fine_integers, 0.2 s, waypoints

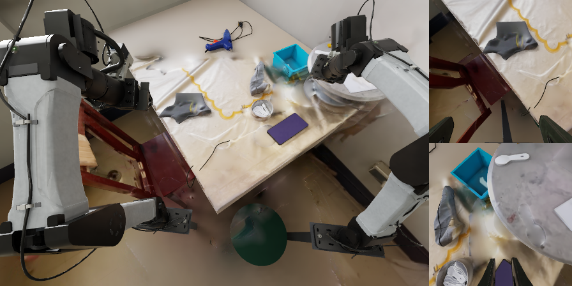R 518 -219 209, 64 -10 -76, -25 -96 -9, 20. L 272 355 307, 47 1 -88, 2 -100 0, 92. Camera -25 83 675, 45 9 -89, 10 -99 -5
51806,-21883,20862,29104,-4251,10896,2008,27198,35489,30722,-30465,-296,-7565,9220

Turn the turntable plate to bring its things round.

55349,-23612,24348,28948,-710,12862,0,27211,35487,30739,-30462,-297,-7580,9220
